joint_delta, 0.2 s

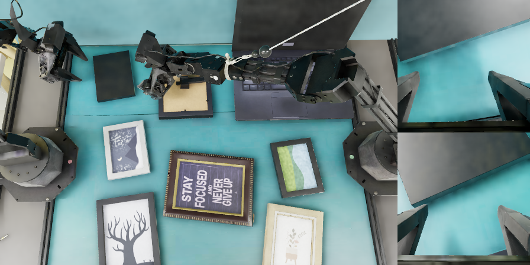R joints -23 52 -28 23 18 -27, 257 191 38, 20 73 -65, 96 -26 0, 65. L joints 99 15 39 -45 58 140, 292 383 27, -9 -62 -78, -99 15 -1, 65. Camera -161 32 830, 29 0 -96, -2 -100 0

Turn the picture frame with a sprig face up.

R499525490495509505500 L491519504493483509500
